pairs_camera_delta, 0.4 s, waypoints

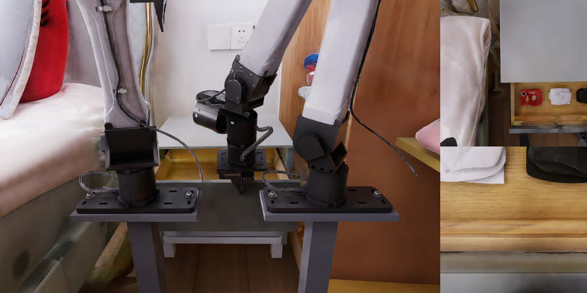R 49 95 613, 4 80 60, 100 -2 -5, 0. L -181 -279 628, 5 66 75, 100 0 -7, 92. Camera 594, -3 -94 -35

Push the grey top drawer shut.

R: position x=-5 y=-32 z=+77 rotation rx=+16.6 ry=-1.0 rz=-0.4 grip=+1 | L: position x=+0 y=+0 z=+0 rotation rx=+0.0 ry=-0.1 rz=+0.2
